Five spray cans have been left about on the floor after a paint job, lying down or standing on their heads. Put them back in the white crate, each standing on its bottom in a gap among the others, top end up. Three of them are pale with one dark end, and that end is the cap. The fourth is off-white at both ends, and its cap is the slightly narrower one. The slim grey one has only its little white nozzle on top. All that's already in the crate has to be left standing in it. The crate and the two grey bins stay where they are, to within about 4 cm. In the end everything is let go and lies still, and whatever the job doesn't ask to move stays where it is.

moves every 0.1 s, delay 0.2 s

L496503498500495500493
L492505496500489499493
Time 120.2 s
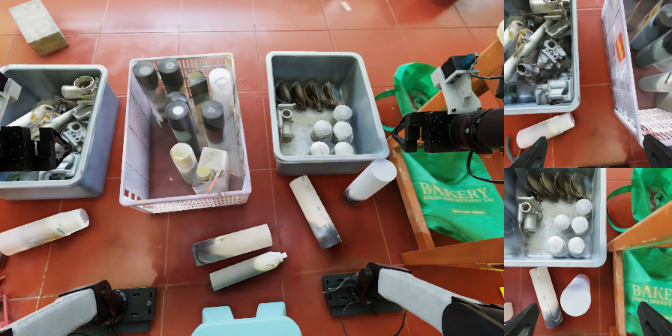C567 R585605318496587549600500508094 L411604303500589546600498503095

L488509492500481498500
L484510489500476498500
L481510487501472498500
L479510488501470498500
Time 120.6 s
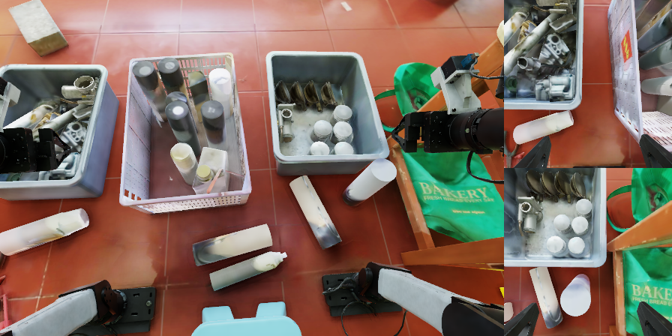C567 R585605318496587549600500508094 L410607302497590544599497514088

L479511488502469498500
L478511488502469498500
L478512488502469499500
L478512488502468499500
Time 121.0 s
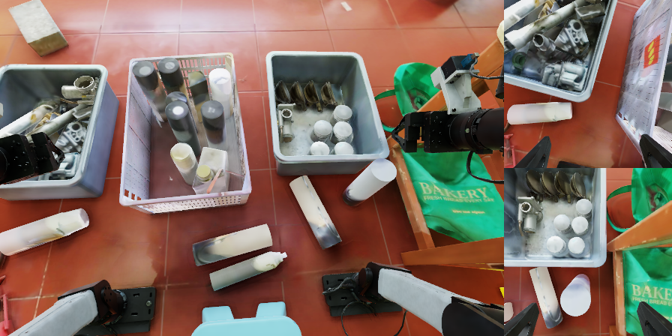C567 R585605318496587549600500508094 L405612298487590541591495540088

L479513487502468499500
L478513486502468499500
L478513485502468499500
L478513485502468500500
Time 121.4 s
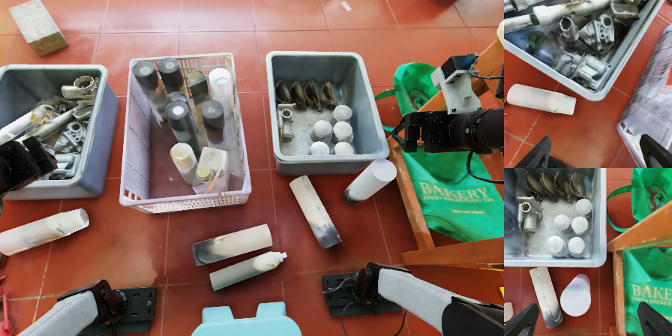C567 R585605318496587549600500508094 L400617295478591536576493564088

L479514485502468500500
L479514484502468500500
L479514483502468500500
L479515483502468501500
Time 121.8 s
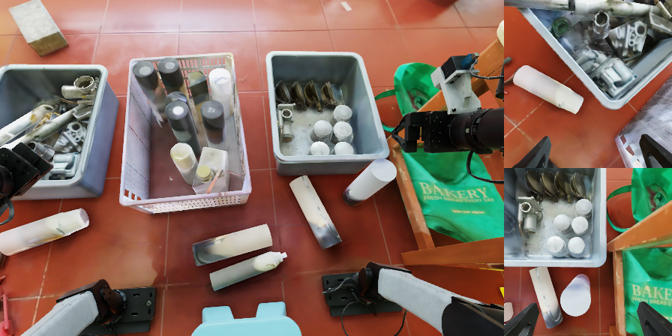C567 R585605318496587549600500508094 L394622292470591529555492583088

L480516482502469501500
L481517482502468501500
L480517481502468501500
L481518481501468501500
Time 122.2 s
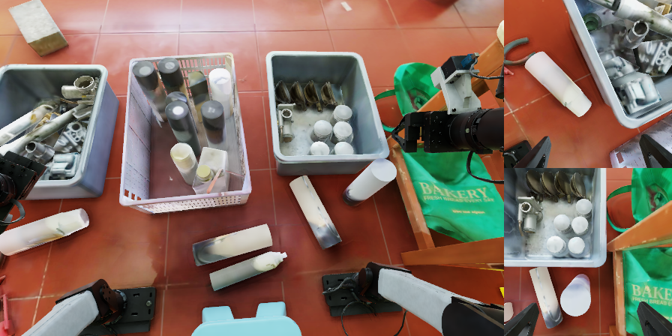C567 R585605318496587549600500508094 L389628288464591520529490595088

L480521481501468501500
L481524482500469501500
L480530481500469501500
L480534481500469501500
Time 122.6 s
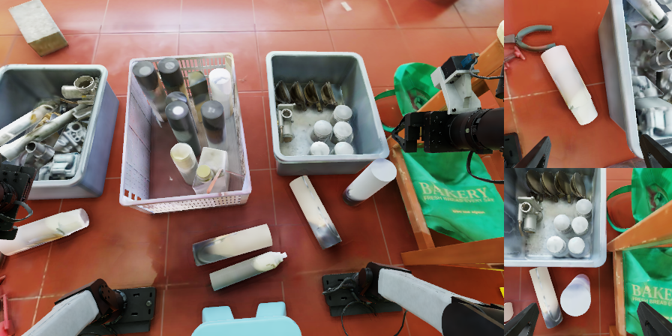C567 R585605318496587549600500508094 L384634284461591511500488599088

L481537484499473501500
L483535487499479502500
L485531491500484502500
L487525492500487503500
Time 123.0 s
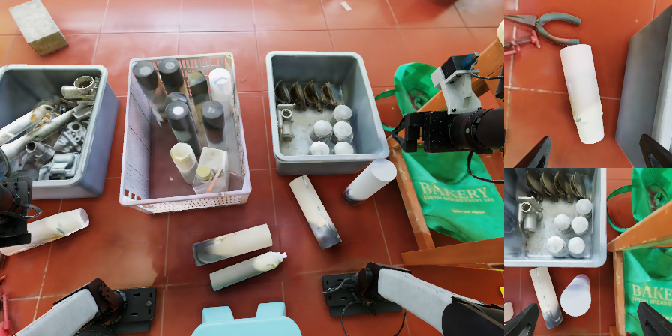C567 R585605318496587549600500508094 L379646280461592500474489596088

L488520493500491503500
L491517494499494502500
L493514493498496502500
L494512493497497501500
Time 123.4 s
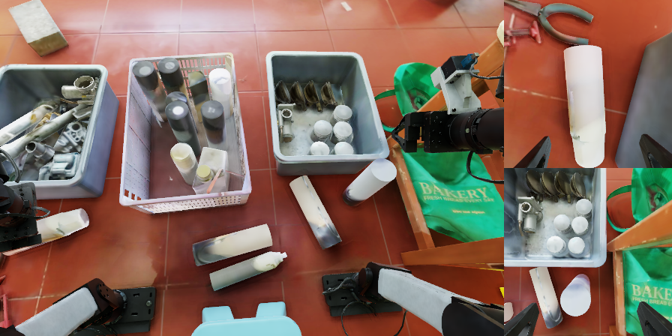C567 R585605318496587549600500508094 L376653280460592499466486593088

L495512492497497501500
L496512491496497501500
L497512491496498501500
L497512491496498500500
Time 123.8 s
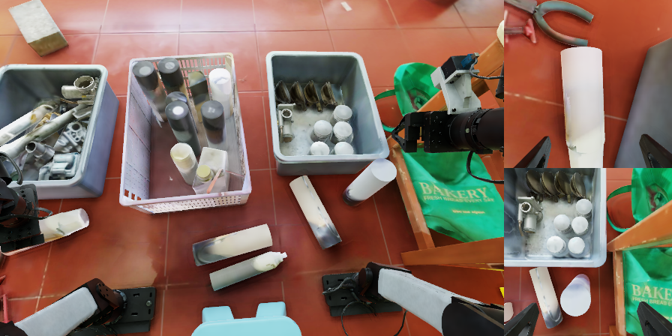C567 R585605318496587549600500508094 L375656280459591499465485593088

L497509491496498500500
L498506491496498500500
L499504491496498500500
L500504490496498500500
